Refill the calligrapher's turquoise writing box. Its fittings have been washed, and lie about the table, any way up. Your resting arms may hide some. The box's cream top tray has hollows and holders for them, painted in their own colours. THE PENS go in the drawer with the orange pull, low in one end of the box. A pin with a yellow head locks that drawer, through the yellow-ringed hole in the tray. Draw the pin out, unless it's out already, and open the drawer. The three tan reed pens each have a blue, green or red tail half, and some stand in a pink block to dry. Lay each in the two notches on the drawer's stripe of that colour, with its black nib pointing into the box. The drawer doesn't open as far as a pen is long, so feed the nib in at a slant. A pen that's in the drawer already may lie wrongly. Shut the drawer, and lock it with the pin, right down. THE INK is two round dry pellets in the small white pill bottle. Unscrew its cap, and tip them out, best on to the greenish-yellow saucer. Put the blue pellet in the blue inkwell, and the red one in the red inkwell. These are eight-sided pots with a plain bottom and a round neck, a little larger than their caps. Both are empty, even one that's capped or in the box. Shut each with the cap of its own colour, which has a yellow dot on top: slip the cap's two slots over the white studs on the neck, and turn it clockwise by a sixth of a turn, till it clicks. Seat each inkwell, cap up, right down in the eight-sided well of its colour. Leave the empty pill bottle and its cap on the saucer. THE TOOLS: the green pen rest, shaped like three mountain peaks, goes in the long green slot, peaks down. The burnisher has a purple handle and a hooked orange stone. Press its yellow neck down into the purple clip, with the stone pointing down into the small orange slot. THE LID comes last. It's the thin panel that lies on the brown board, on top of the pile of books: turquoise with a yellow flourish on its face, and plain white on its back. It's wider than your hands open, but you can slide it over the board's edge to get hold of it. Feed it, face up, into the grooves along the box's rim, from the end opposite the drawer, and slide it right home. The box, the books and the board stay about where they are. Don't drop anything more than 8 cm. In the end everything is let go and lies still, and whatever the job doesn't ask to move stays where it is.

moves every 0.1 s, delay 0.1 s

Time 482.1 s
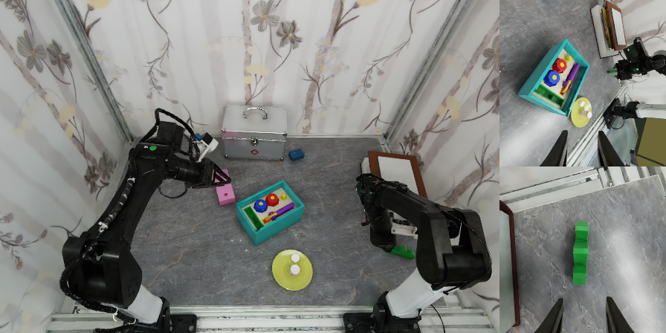C552 R610706338547587484472497404042 L484654360579559516560429465029

R500496503
R500497503
R499498502
hold
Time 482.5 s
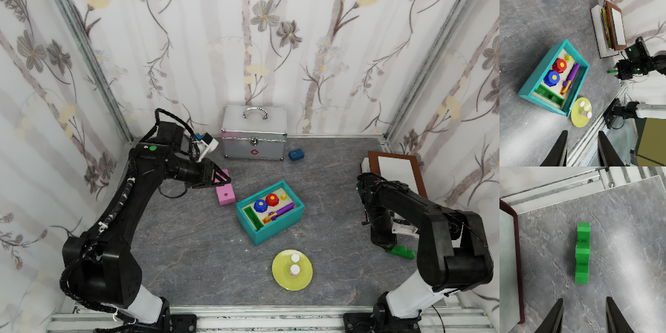C552 R610705339547587486472499404042 L484654360579559516560429465029

hold
hold
R509510499500502500500
R519520498500505501500
R521526495499504501500
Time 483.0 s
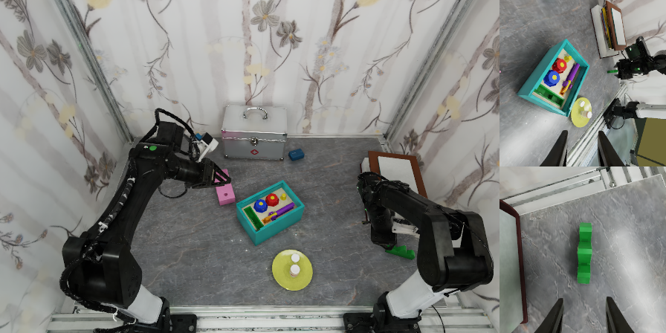C552 R614706339546587486467502406042 L484654360579559516560429465029

R517530491497501500500
R508528493496498500500
R504523496497497500500
R502516498498497501500
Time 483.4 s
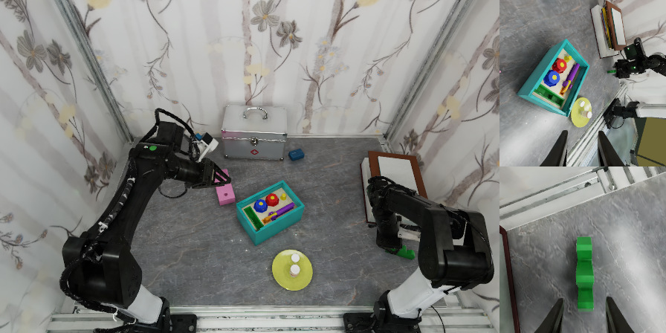C552 R617711338546587485466502406042 L484654360579559516560429465029

R502512496497498501500
R501510495496498501500
R500510494496498501500
R500510493496498500500
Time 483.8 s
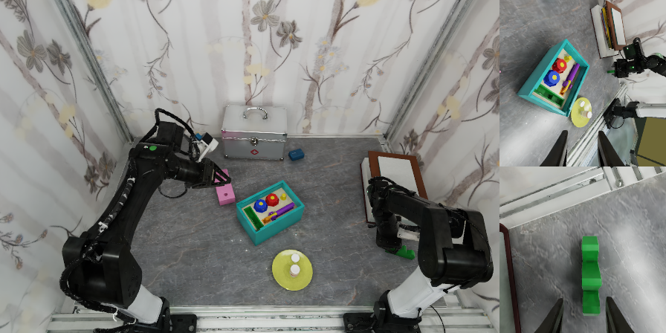C552 R617712339546588486466503406042 L484654360579559516560429465029

R500509493496499500500
R500508493496499500500
R500505496
R500502498
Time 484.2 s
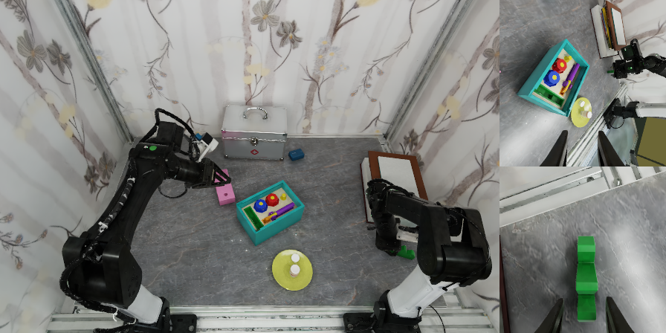C552 R617714337546587484467500405042 L484654360579559516560429465029

hold
hold
R500500500500500500460
R500500500500500500460
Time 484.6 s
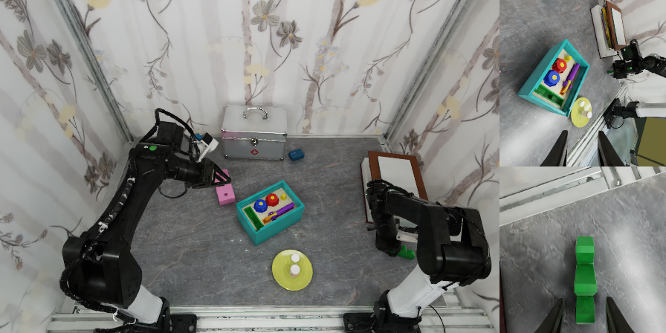C552 R617714337546587484468500405022 L484654360579559516560429465029

R500500500500500500479
R500500500500500500484
R500500500500500500484
R500500500500500500484
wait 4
R499496500 L510501501496501497513
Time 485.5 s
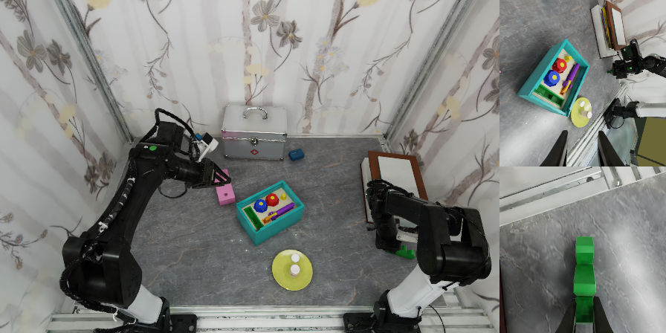C552 R617714337546587484468500405017 L484654360579559516560429465029

R499493501 L519503503492502494513
R497482503502499500490 L544509505481506487508
R495472505505498500490 L567510506471509480500
R483460517516494501490 L583510501464512477500
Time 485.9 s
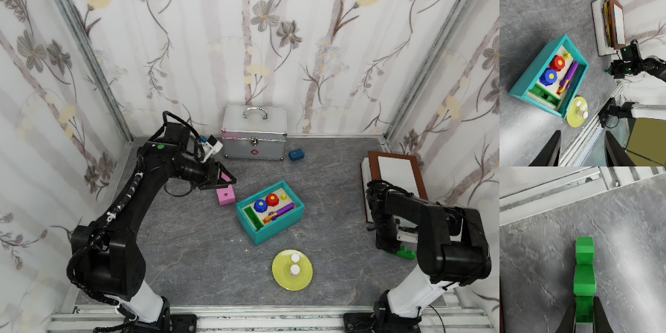C552 R617712337547587485468501405017 L496662362584554499552417479042

R471453528527490502490 L586507496460512477500
R454450535539485505490 L567499492467510481500
R443452536545482509490 L550492492474508485500
R434454532549481515490 L527484495485504489500
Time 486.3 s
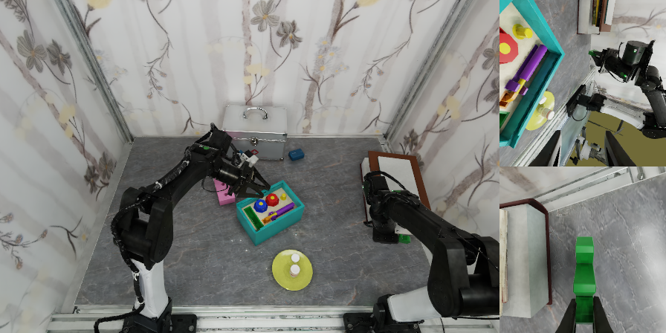C552 R603697345543586526486535407017 L517669360590537476540408505042

R429450532551480520490 L515481498493502492500
R426447530550479524490 L507483499497502494500
R424444529549478526490 L505485499498502495500
R422450532544478526490 L504487498499502496500
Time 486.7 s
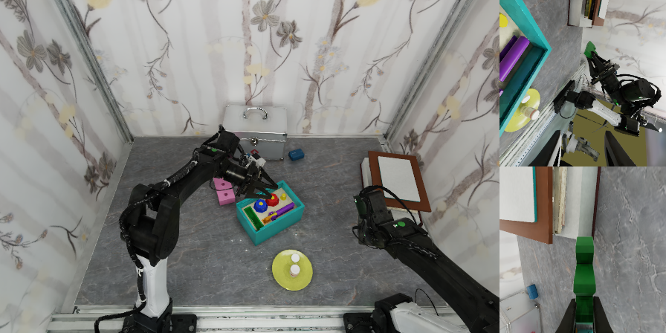C552 R585686349521572566496568427017 L518668360591534475536407508042

R420455535540478526490 L504489498498502497500
R419459537537479525490 L503492499499501498500
R417460535536479525490 L502495498
R418457526536479525490 L501500498
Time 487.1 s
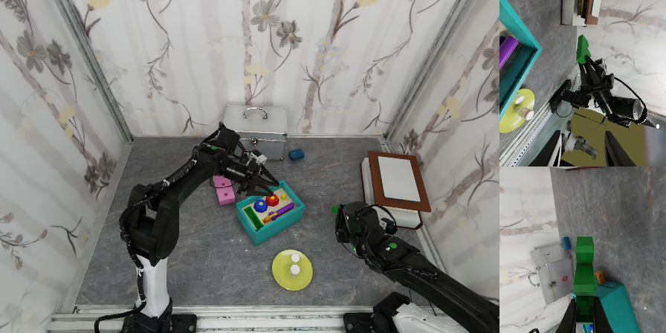C552 R564683355494553585497585447017 L519665361591531474534406508042

R419451517537479527490 L501501498
R425442504538479529490 L501501498
R430436495538479531490 L501502499
R442435485535481531490
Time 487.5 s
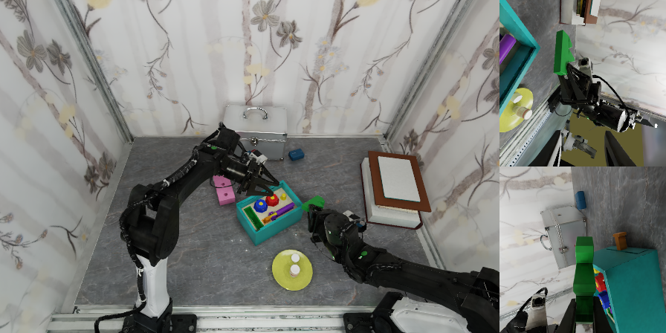C552 R543683357470531590492594466017 L519664360591531474534406508042

R452434479533482530490
R466436480528486527490
R477441484523489524490
R486448490518493519490
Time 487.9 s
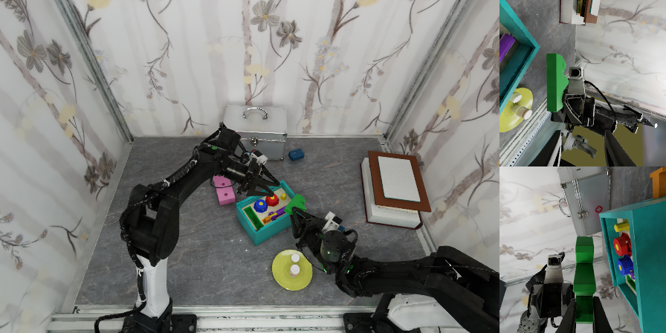C552 R532676352455507589479596482017 L519664360591531473534406508042

R491458493513494514490
R493467494510495511490
R494473494508495508490
R494475494508495508490
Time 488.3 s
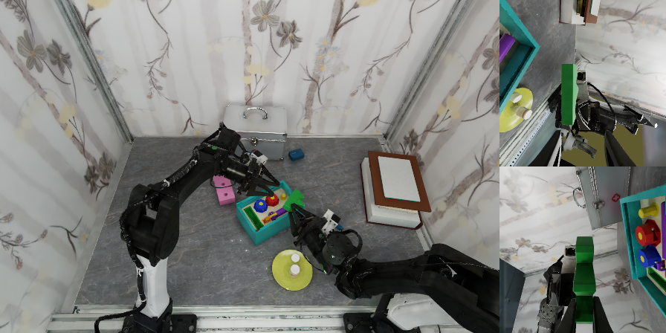C552 R531672351454499589473595487017 L519664360591531473534406508042

R494476494507495507490
R494478495507496507490
R495483495505496505490
R496487497504498504490
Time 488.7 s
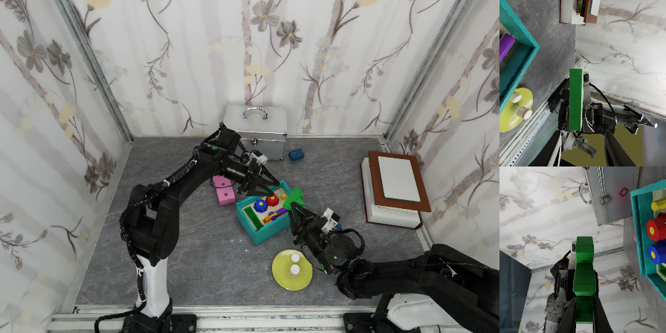C552 R530668350452493587469595490017 L519664360591531473534406508042

R498493498
R499496499
hold
hold
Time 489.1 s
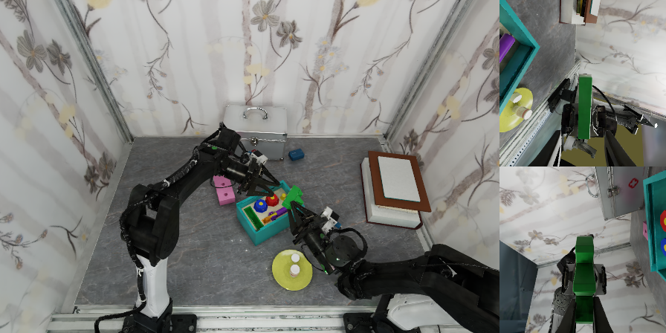C552 R530666349451490587467594492017 L519665360591531473534406508042

hold
L514504493501501499500
L529506486503503498500
L533506485503502498500
L530497491504501497500
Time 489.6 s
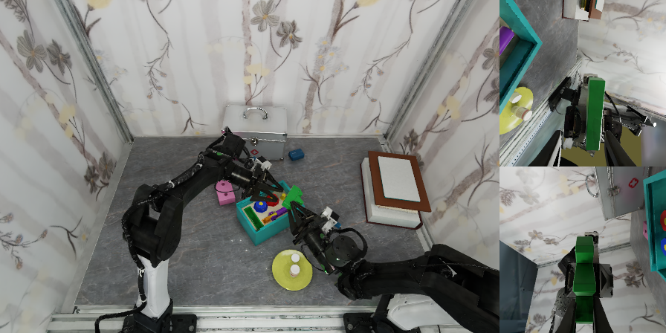C552 R530666350452491587468594492017 L525670356590531470535407509042

L519491500505499497500
R496498499 L517490498504499498500
R493498498500495500490 L513490496504500498500
R492498497500495500490 L511490494503501498500
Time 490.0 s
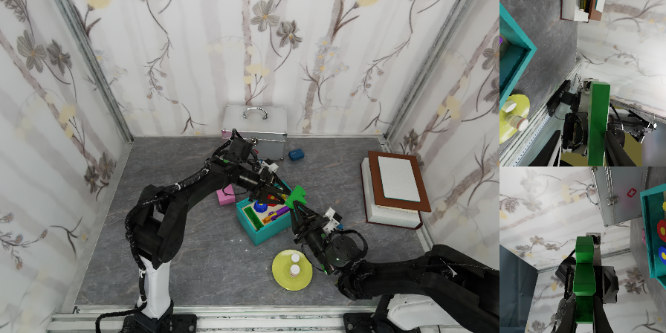C552 R532667351456492589468594493017 L528671357591530472534406510042

R491498497501494500490 L510490493504502498500
R491497497501494500490 L509490493504502499500
R492497497501495500490 L509490492504502499500
R492497497501495501490 L509490492504502499500
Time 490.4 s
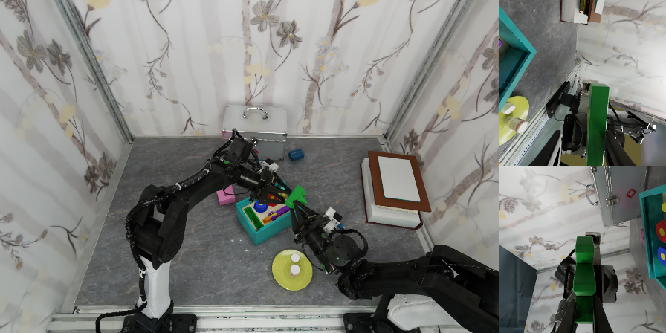C552 R532667351455492589468594492017 L528671358591530473534406510042

R492497497501495501490 L509490492503502499500
R492497497501495501490 L508490492503502499500
R492497497501496501490 L508490492503502499500
R492497497501496501490 L508490492503502499500
R492497497501496501490 L508490492503502499500
R492497497501496501490 L508490492504502498500
R492497497501496501490 L508490492504502498500
R492497497501496501490 L501488494503502499500
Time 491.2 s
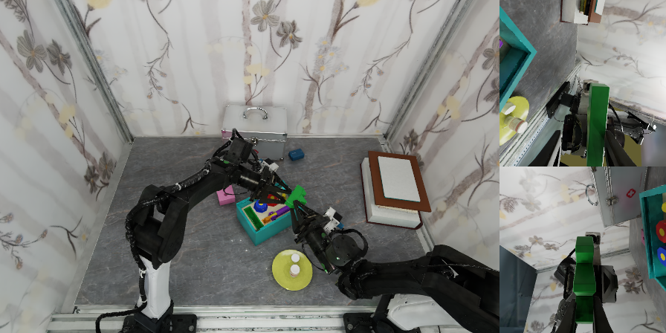C552 R532667351455492589468594492017 L528671358592530473534406510042

R492497497501496501490 L494486496502502499500
R492497497501496501490 L494486496502502499500
R493497497501496501490 L490484498502502499500
R495497498 L488482500503502498500
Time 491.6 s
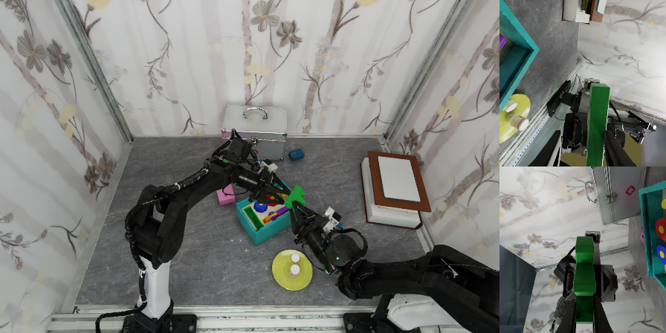C552 R531667350452492588469595491017 L527671357591531472535407511042

R497496499 L487481501503502498500
R500498500 L490483502504502497500
R504500501500503500490 L490484503504501497500
R515507508498509499490 L488486505503500497500
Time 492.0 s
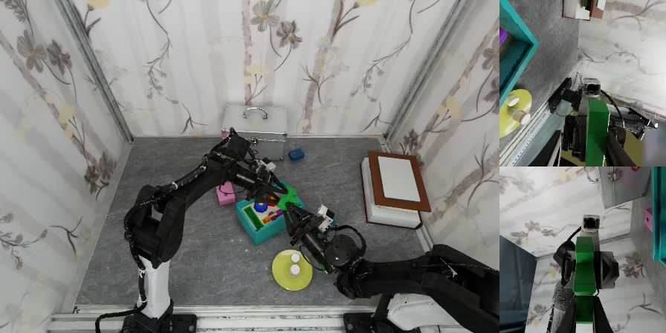C552 R525664348444489582468594491017 L525669357590532471535407509042

R517508509497510499490 L487485506502500497500
R517508509497510499490 L486484506502500497500
R515508507497509499490 L485484508502500497500
R512508506498507499490 L487486507502499497500
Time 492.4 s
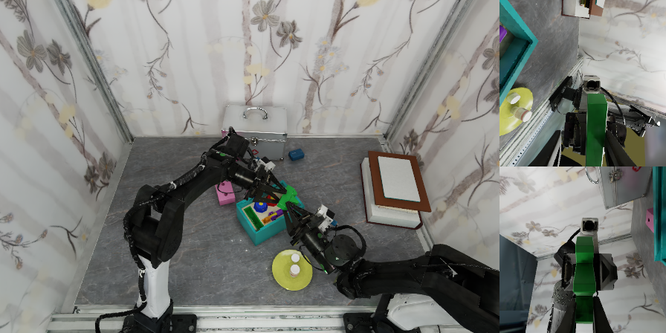C552 R527664349447489584467594492017 L523667357590532470535407507042

R510507504498505498490 L490489506501500497500
R506505502498503499490 L492491505500499497500
R502503501 L493491505500499497500
L494491506501499497500
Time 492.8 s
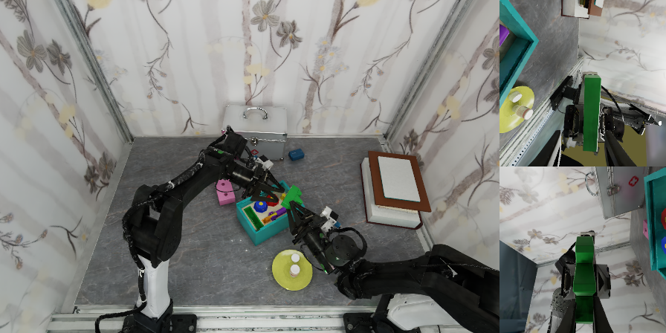C552 R529666350451491587468594491017 L522667357590532470536407506042

L494491506501499497500
L495491505501499497500
L497492503
L499494501
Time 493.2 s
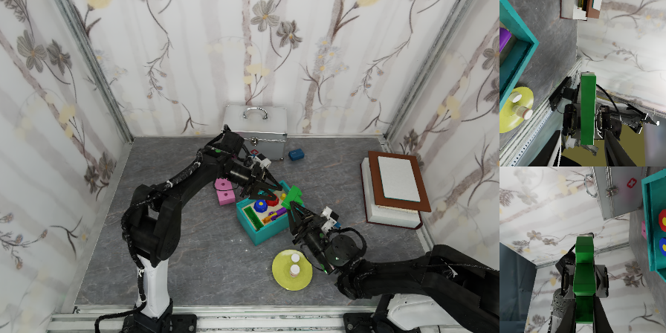C552 R529666350451491587468594491017 L521666358591531471534406507042

L500495500
L500496500
L500498500
hold
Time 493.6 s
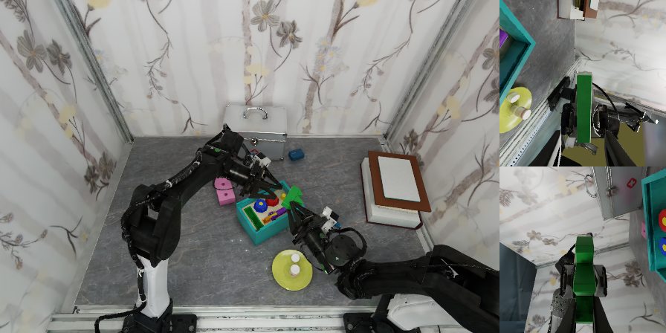C552 R529666350451491587468594491017 L521665358591530471533406507042

hold
L511503498500501499500
L521508496499502498500
L526509493
L527512489
L521511491497500501500
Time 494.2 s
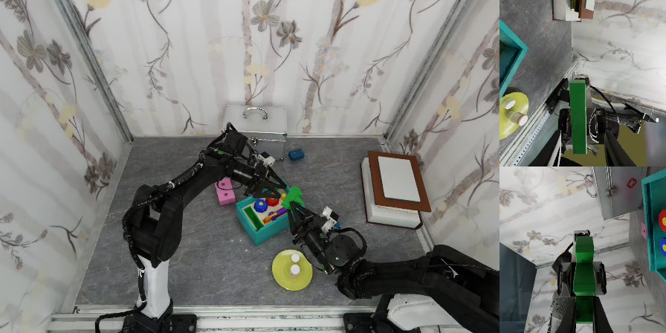C552 R529666350451491587468594491017 L526666357591528470531405505042

L514509497
L508507501499498501500
L505508501499498502500
L504510499498498503500
